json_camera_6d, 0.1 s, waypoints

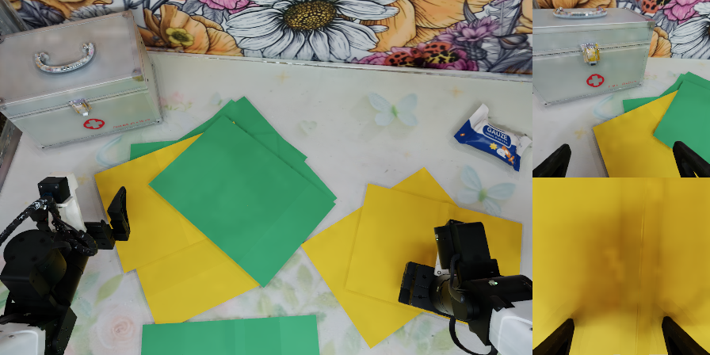R 282 195 737, 6 20 98, 96 25 -11, 78. L -289 27 714, 5 -74 67, 100 2 -5, 94. Camera 772, 0 -40 -92
{"right": {"position": [0.282, 0.195, 0.737], "rotation": [0.265, -0.948, 0.179, 0.962, 0.248, -0.111], "gripper": 0.078}, "left": {"position": [-0.289, 0.027, 0.714], "rotation": [-0.024, -0.667, -0.745, 0.998, 0.021, -0.051], "gripper": 0.094}}

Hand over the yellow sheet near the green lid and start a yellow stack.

{"right": {"position": [0.284, 0.202, 0.738], "rotation": [0.259, -0.947, 0.190, 0.963, 0.239, -0.120], "gripper": 0.054}, "left": {"position": [-0.289, 0.027, 0.714], "rotation": [-0.024, -0.667, -0.745, 0.998, 0.021, -0.051], "gripper": 0.094}}
